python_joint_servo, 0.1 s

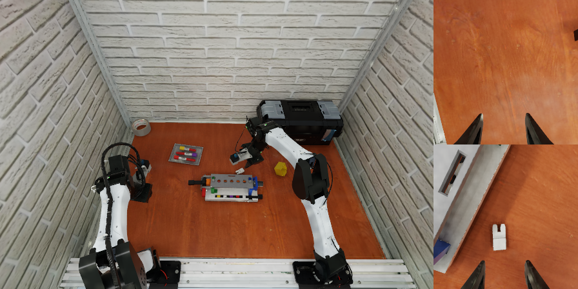R joints 24 137 125 -69 -19 -93, 434 -52 67, -2 35 -94, 88 45 15, 41. L joints 20 68 53 -56 11 28, 248 357 134, 36 -7 -93, -19 -98 0, 45. Camera -118 80 895, 62 0 -78, 0 -100 1
right.servo_j([0.419, 2.394, 2.174, -1.207, -0.331, -1.630])
right.gripper.move(0.041)
left.servo_j([0.342, 1.185, 0.924, -0.974, 0.195, 0.492])
left.gripper.move(0.045)

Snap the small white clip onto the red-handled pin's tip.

right.servo_j([0.429, 2.395, 2.178, -1.211, -0.339, -1.624])
right.gripper.move(0.042)
left.gripper.move(0.046)
